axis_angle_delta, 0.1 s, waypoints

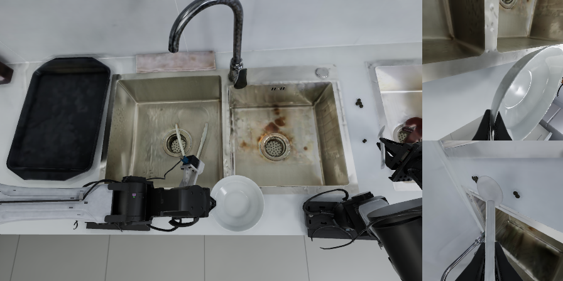R 182 -398 96, 75 29 -60, -66 20 -72, 13. L 18 42 70, 3 -56 -83, 5 -82 56, 6. Camera 0 1 710, 29 7 -96, 3 -100 -6

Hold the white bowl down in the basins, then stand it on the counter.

right position: 0.0 0.1 0.0; rotation: -0.44 0.43 0.78 0.6; gripper: 0.0
left position: 3.2 -5.9 1.0; rotation: -0.30 0.26 0.92 1.5; gripper: 0.0
